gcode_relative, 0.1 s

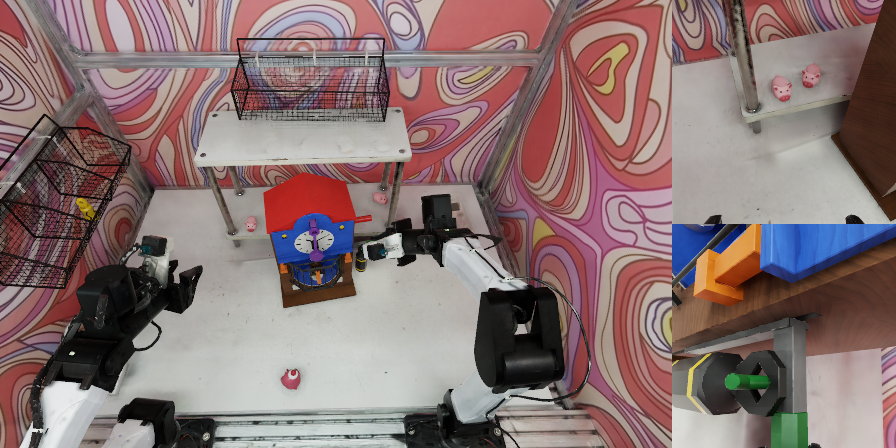R 390 -162 166, 42 70 -58, 71 14 69, 14. L 264 248 256, 88 -24 -42, -26 -97 0, 50. Camera -123 -58 873, 63 -1 -78, -2 -100 -1

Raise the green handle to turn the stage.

T1 G91 G1 X-0.6 Y0.0 Z3.3 A0.0 B0.0 C0.0 S0.0
T2 G91 G1 X0.0 Y0.0 Z0.0 A0.0 B0.0 C0.0 S50.3
